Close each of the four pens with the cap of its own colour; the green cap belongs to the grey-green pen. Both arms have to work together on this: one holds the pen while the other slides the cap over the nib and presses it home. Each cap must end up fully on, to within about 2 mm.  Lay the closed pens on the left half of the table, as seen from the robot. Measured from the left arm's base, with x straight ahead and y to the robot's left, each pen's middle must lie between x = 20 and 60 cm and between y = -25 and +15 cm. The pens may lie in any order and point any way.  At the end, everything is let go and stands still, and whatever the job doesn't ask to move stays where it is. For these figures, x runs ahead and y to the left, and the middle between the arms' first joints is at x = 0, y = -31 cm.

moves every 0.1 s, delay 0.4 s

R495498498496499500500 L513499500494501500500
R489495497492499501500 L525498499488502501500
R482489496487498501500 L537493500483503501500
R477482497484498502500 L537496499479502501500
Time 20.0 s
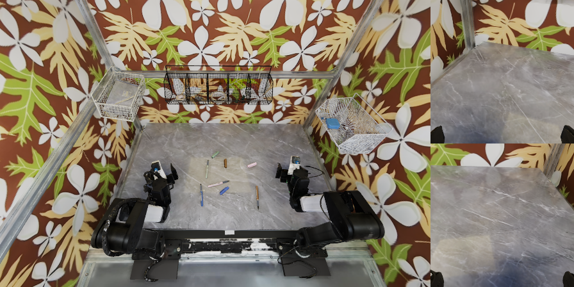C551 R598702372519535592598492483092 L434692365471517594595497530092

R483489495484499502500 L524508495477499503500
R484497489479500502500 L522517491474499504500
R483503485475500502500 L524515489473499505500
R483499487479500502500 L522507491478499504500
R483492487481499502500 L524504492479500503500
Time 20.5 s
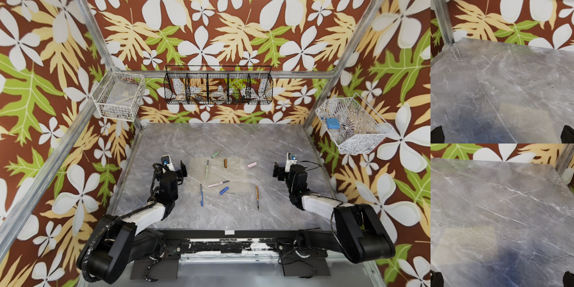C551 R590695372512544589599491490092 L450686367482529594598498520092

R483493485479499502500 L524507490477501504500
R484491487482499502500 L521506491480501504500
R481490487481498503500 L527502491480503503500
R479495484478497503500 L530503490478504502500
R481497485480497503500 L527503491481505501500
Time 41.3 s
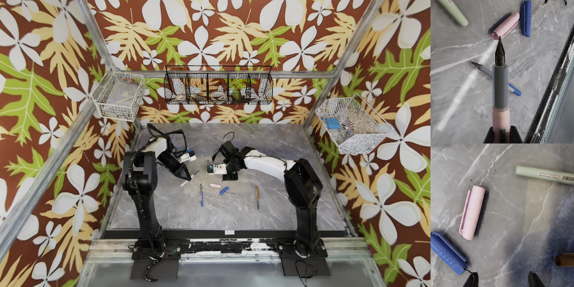C551 R511710361473595512498487599037 L468703354563571469549433445011

R494509495493510496500 L500500494496501500490
R493509496494509496500 L500500495496501500490
R492509495494508496500 L501501496497500500490
R492509495494507496500 L500501498
R492509495494507496500 L500502500
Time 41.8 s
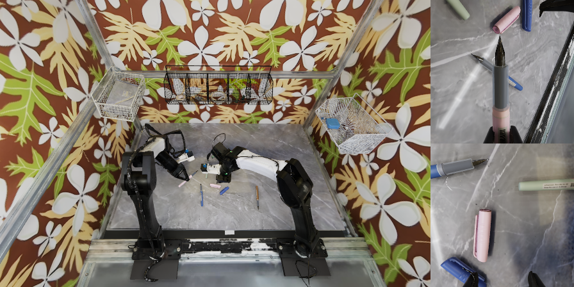C551 R506711359477597509514494599037 L467703353563571468548432444011

R495508496495505497500 L500502500
R498508497496503497500 L500502500
R501508498497502497500
R500507499498501498500
R499507500498500498500
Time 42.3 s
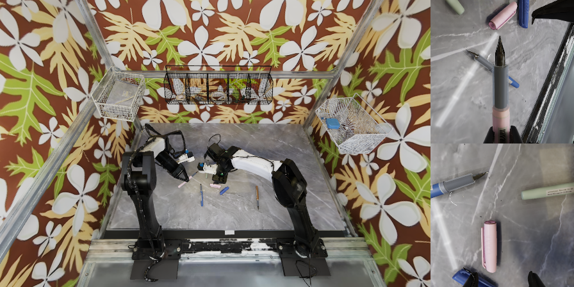C551 R503711357479598507523498597037 L467703352563570466548431445011

R499507500498500498500
R499507500
R500505499
hold
hold
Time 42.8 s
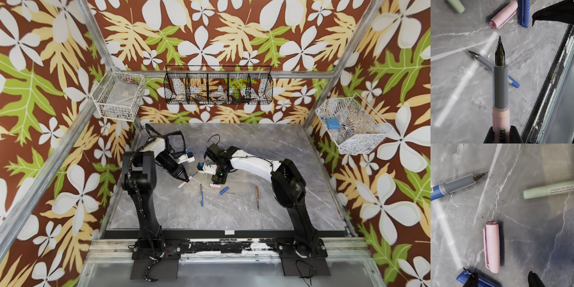C551 R503712357480598506524499597037 L467703352563570466548431446011

hold
hold
hold
hold
L486503497
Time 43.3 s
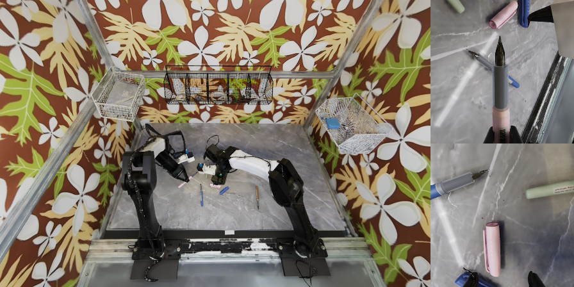C551 R503713357482598505524500597037 L467703352563570466548431446011

L472505494
L462507491
L470506489
L477507486499504500490
L481508486499504500490
L481509486498504500490
L481509488498503500490
L484507489498503500490
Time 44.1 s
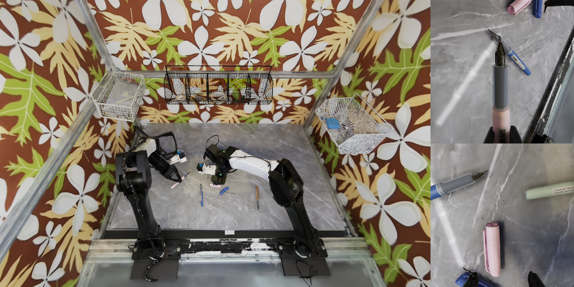C551 R503713357482598505524500597037 L457705352564571469550432446011

L488505489498503499490
L489504489498502499490
L490504489498502499490
L490504489498502499490
L490504489498502499490
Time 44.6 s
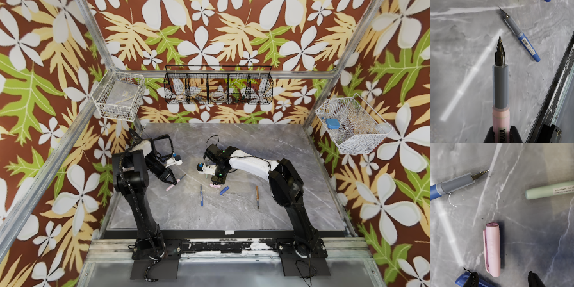C551 R503713357482598505524500597037 L451708350563571468549432445011

L493503490498502500490
L495502491497502500490
L498501492498502499490
L499501492498502499490
L499500492
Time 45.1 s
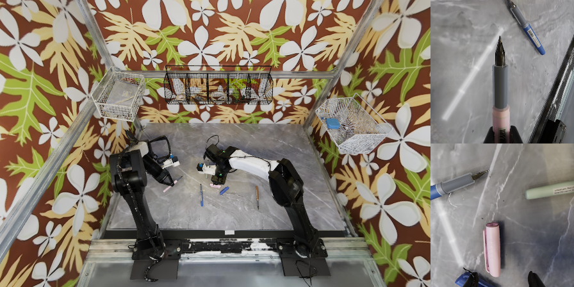C551 R503713357482598505524500597037 L448709349563571468549432445011

L499500492
L499499493
L499499495
L499499497
hold
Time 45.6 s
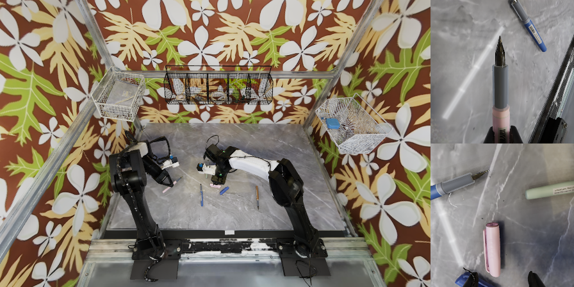C551 R503713357482598505524500597037 L447710348562571467548432445011

hold
hold
hold
R497502497
R495504495
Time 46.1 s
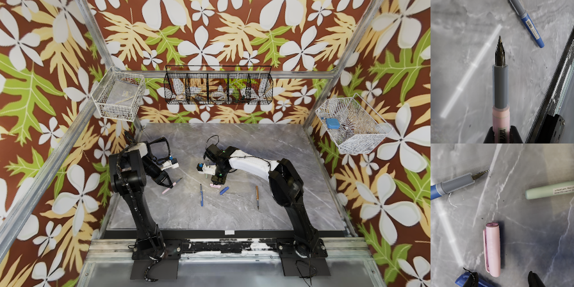C551 R503713357482598505524500597037 L447709347563570466547431445010

R494512493500499500500
R494519493
R498526495
R501530497
R502525499
R501518500
R501512500
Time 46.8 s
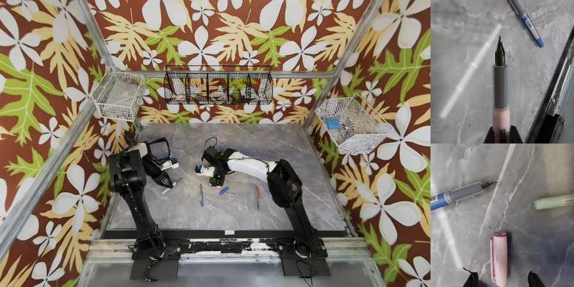C551 R500716355481598505522499597037 L447709347563570466547431445010

R502510500
R504512497499501499500
R507514495498501497500
R508515495498501497500
R508514494498501496500
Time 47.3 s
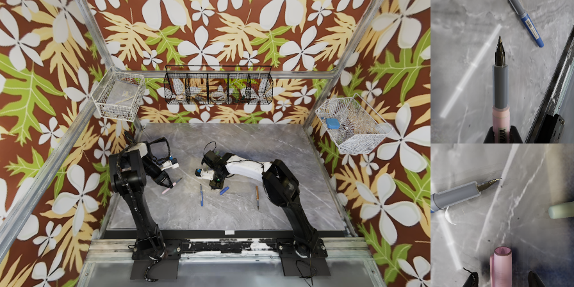C551 R500722355481598505522499597037 L447709347563570466547431445010

R508512495498501497500
R508512495498501497500
R508512495498501497464
R509513494498501496464
R508511496498501497484
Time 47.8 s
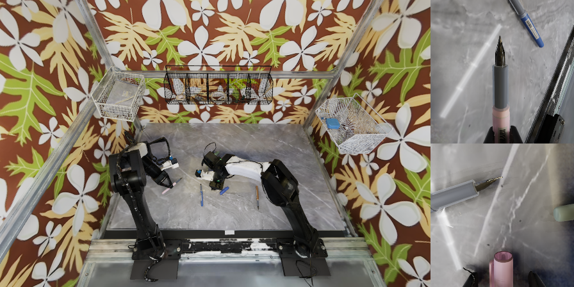C551 R500724355481598505522499597037 L447709347563570466547431445010

R508510496498501497485
R506498498499501498485
R504486499500501499490
R504478500503498500490
R505469500506496501490
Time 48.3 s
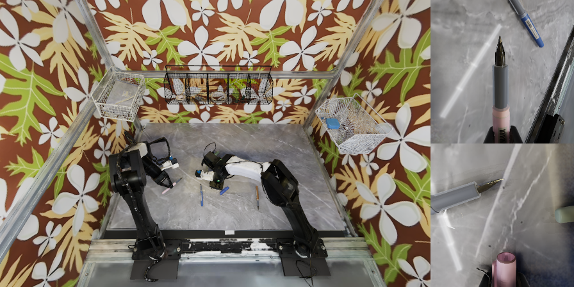C551 R500724355481598505522500597016 L447709347563570466547431445010

R513461505512491504490 L512499501501500501490
R521454509518486506490 L523498502502500502490
R525458513520484507490 L536497504504500503490
R523465519521485508490 L545493508507501504490
R522474523520486507490 L549491512509499503490
R514481519516489505490 L535492513508497501490
R512480518516489505490 L535494513507496501490
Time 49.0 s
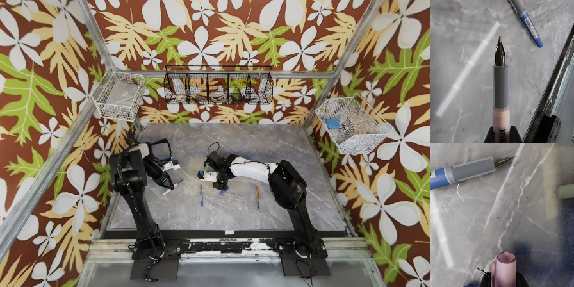C551 R506717353479597511512492599016 L451710345561570462548430447010

R513478518518488506490 L539494513507496501490
R520476518519488506490 L547493513509497501490
R514476518516491506490 L539492512508498500490
R512475520517490506490 L539491513508497499490
R513478519518489506490 L540491514508496500490
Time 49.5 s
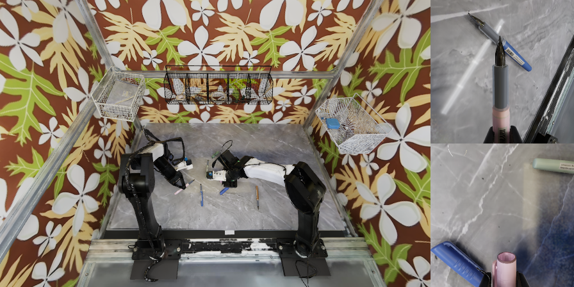C551 R514715357473594521499478598016 L465709345555575464552435444010

R519479517519488505490 L548490514509497500490
R512478515516490505490 L541489513509499499490
R509476516518489506490 L541488516510498499490
R510476516519488506490 L543487519511497499490
R518478515520488505490 L551486521512498499490
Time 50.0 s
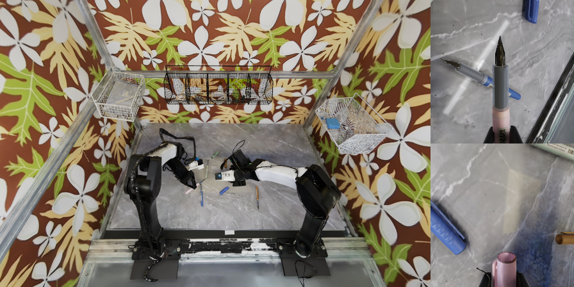C551 R524713361469590531489464593016 L480709345550579465554440441010

R512477515517491505490 L542486518511499498490
R509475516518490505490 L539488519511499499490
R507475515518489505490 L536491519510498500490
R510478513517490505490 L538491519510499500490
R510478513516491504490 L538493517509500500490
